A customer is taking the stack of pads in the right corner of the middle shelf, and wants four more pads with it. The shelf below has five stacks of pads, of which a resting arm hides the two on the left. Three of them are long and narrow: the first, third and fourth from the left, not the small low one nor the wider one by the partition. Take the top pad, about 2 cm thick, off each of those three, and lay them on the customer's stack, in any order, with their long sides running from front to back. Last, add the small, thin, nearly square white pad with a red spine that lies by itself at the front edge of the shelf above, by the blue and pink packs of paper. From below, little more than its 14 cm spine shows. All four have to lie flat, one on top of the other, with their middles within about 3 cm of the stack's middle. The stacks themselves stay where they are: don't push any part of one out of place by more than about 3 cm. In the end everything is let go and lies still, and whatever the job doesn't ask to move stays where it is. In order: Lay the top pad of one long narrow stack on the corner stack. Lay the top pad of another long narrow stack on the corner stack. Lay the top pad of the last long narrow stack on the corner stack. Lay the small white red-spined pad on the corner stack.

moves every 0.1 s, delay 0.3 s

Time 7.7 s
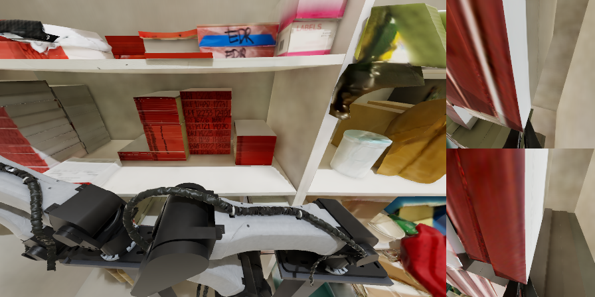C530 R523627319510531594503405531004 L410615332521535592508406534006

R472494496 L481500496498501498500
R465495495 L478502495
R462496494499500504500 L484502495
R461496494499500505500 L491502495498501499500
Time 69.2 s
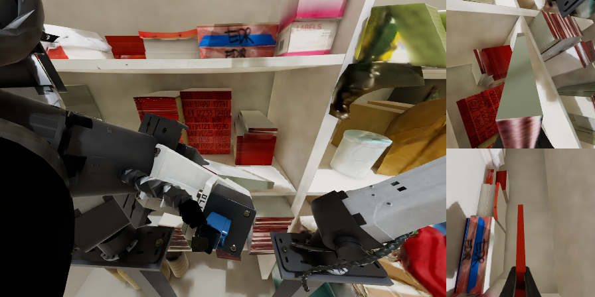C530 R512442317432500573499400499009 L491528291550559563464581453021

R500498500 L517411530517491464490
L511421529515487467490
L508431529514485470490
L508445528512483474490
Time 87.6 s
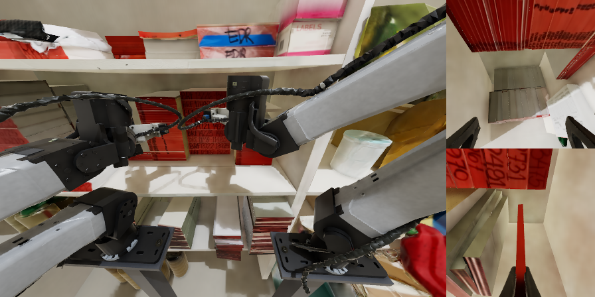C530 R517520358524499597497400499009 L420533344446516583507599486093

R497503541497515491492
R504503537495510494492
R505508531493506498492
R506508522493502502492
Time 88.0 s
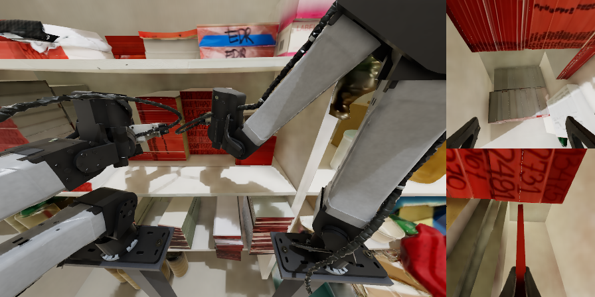C530 R513524369537495593491400499009 L420533344446516583507599486093

R503506521494500506492
R502501518497499509492
R502496515499499511492
R503495512502499510492
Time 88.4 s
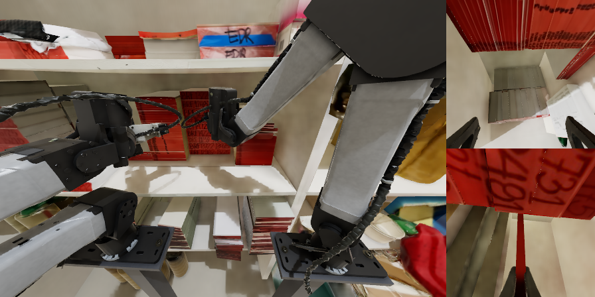C530 R516526379545499589489401505009 L420533344446516583507599486093

R503495510504499508492
R504498510504500506492
R504502510503500505492
R503508508501501503492
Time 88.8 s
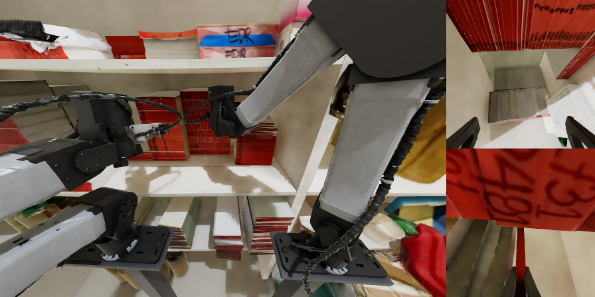C530 R517527383544504590496400506009 L420533344446516583507599486093

R502513505500501501492
R500510503
R501506502
R501504501500500500528
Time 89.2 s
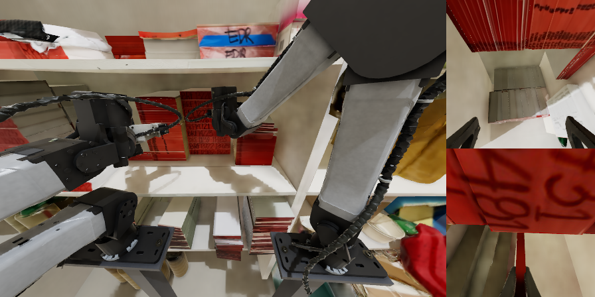C530 R519528385544503590499400504009 L420533344446516583507599486093

R501504501499500500528
R501504501499500500522
R502504501
R502504501
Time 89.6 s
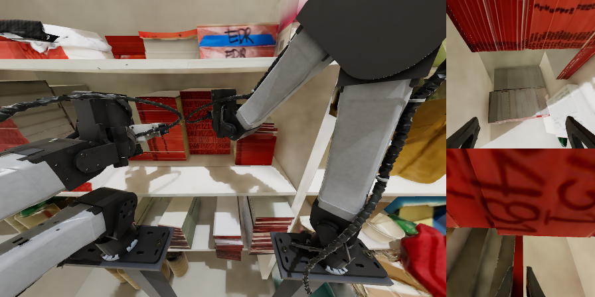C530 R518529385544503590500400504014 L420533344446516583507599486093

R502504501
R501504500
R500504500
R500503500
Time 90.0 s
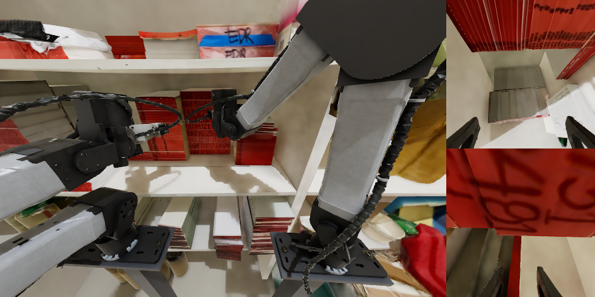C530 R519529386544503590500400503036 L420533344446516583507599486093

R497503494499502499500
R495503489499503499500
R489502480499503499500
R483501472499503499500
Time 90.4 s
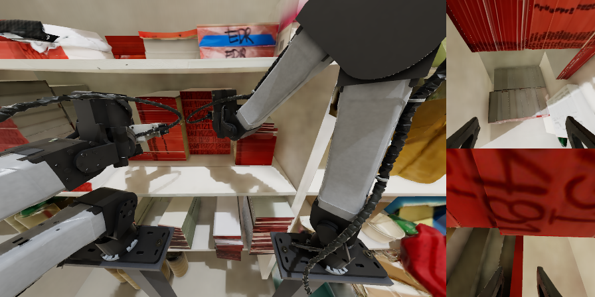C530 R519530386544504590500400504036 L420533344446516583507599486093

R476500466500500499500
R474498462500499499500
R485493460500494499540
R496487460499490500540
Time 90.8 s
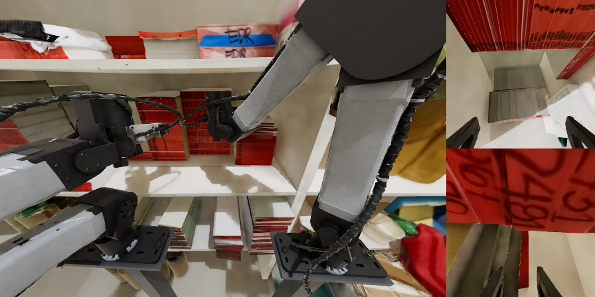C530 R514532381543505590499400506036 L420533344446516583507599486093

R511479456499488501540
R514472454500485503519
R513472456501485503510
R511476460500485502500
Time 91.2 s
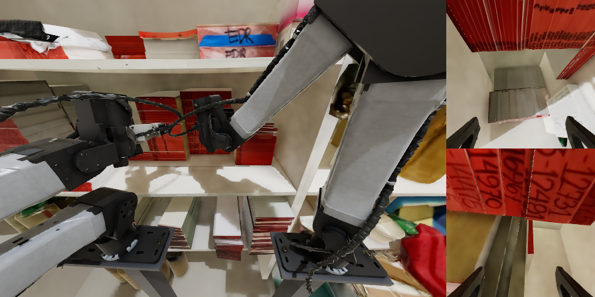C530 R508533369535507593495401509079 L420533344446516583507599486093

R508480468500487501500
R507483472500488500500
R506487478500491500500
R505490482500492499500
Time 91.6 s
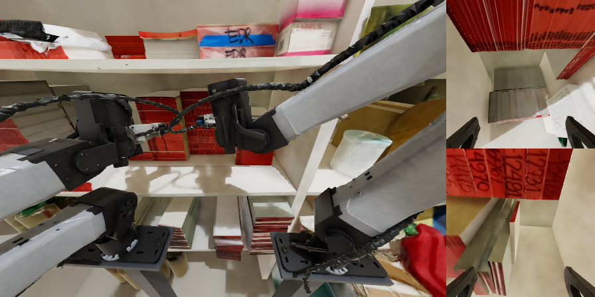C530 R513524355520506598499400507092 L420533344446516583507599486093

R502494489500495498500
R500497493500497498500
R499498496
R499498497
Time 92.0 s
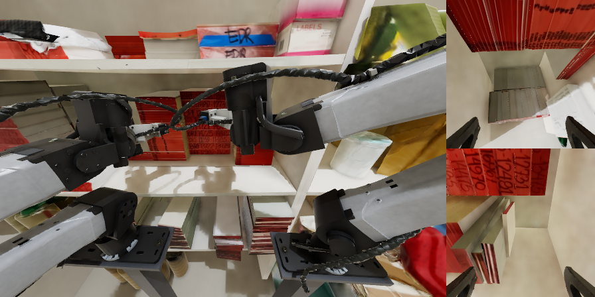C530 R515520349513506599501400506092 L420533344446516583507599486093

R499497497
R499496497
R499496497
R500496498
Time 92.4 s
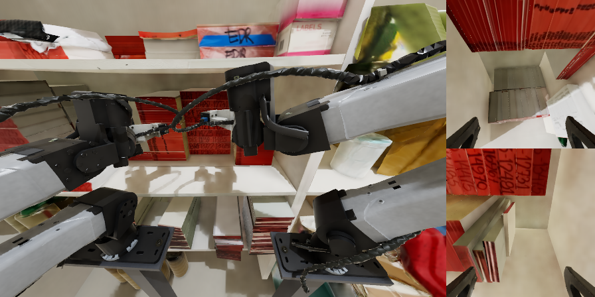C530 R515520348511506599499400506092 L420533344446516583507599486093

R500497499
hold
hold
hold
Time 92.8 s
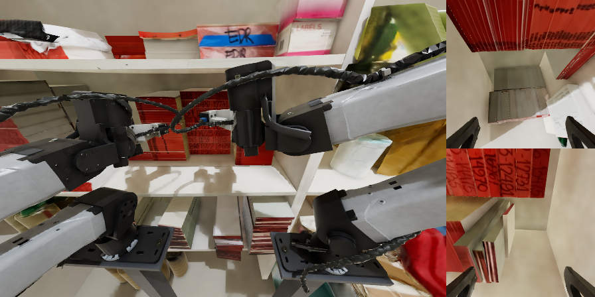C530 R514520347509506599499400506092 L420533344446516583507599486093

hold
hold
hold
hold
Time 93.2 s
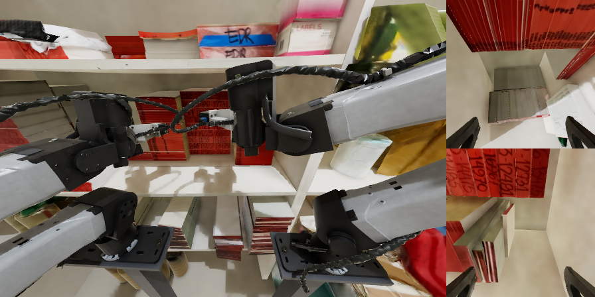C530 R514519347509506599499400506092 L420533344446516583507599486093

hold
hold
hold
hold
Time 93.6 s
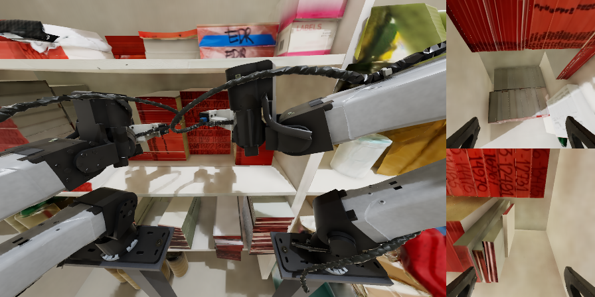C530 R514519347509506599499400506092 L420533344446516583507599486093

hold
hold
hold
hold
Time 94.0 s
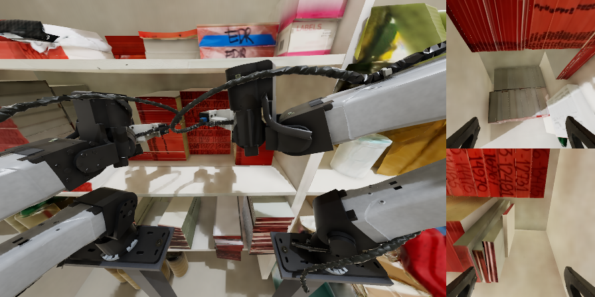C530 R514519347509506599499400506092 L420533344446516583507599486093

done
